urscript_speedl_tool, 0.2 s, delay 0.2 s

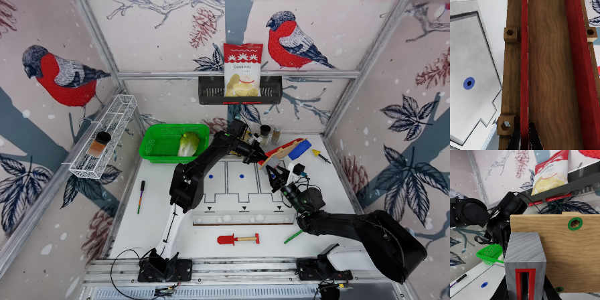R 186 623 436, -54 -22 81, 77 25 58, 26. L 180 649 494, 91 33 -27, 33 -94 -4, 7. Camera 878, 0 76 65, 100 0 0

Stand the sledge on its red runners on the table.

speedl(in_tool([0.004, -0.001, 0.000, 0.00, 0.01, 0.00]), a=5) # right
rq_move(255) # right
speedl(in_tool([0.001, -0.002, 0.000, 0.00, 0.00, 0.00]), a=5) # left
rq_move(172) # left
